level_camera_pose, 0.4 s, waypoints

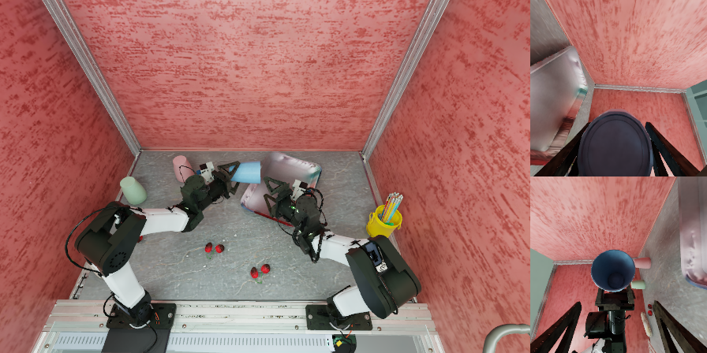R 14 671 496, -64 2 77, 1 100 -3, 94. L -89 666 567, 66 0 75, 0 -100 1, 69. Camera 895, 1 77 63, 100 -1 0
R503668374436502577501600497094 L478666392566500575500400501069

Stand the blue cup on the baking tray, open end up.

R492666390435503576501600497094 L478666392566501575500400501057
